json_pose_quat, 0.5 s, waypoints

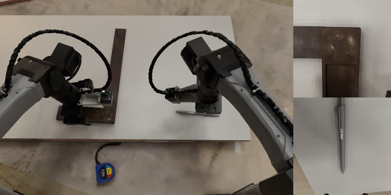R 283 -219 162, 3 -16 -99, 99 -13 5, 34. L 294 135 124, -5 -30 -95, -100 7 3, 93. Camera 53 -41 792, 38 0 -92, -3 -100 -1
{"right": {"position": [0.283, -0.219, 0.162], "rotation": [0.068, 0.751, 0.655, -0.041], "gripper": 0.034}, "left": {"position": [0.294, 0.135, 0.124], "rotation": [0.122, 0.674, -0.722, 0.095], "gripper": 0.093}}

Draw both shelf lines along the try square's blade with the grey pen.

{"right": {"position": [0.285, -0.223, 0.154], "rotation": [0.097, 0.750, 0.648, -0.092], "gripper": 0.035}, "left": {"position": [0.292, 0.139, 0.126], "rotation": [0.238, 0.637, -0.702, 0.211]}}
